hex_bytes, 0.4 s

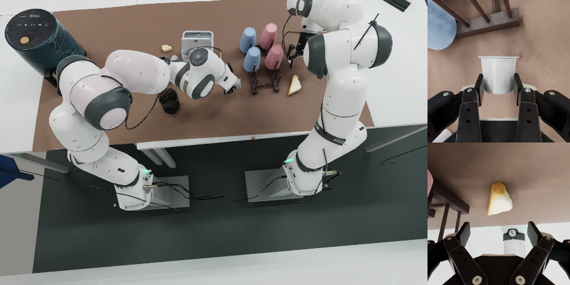R 397 1020 666, -11 71 -70, 99 0 -15, 87. L 83 1025 597, 41 89 22, 0 24 -97, 38. Camera 1098, -1 96 29, 100 1 0

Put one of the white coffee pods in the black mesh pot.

8008008008008008000006578496607A47306A3FF0
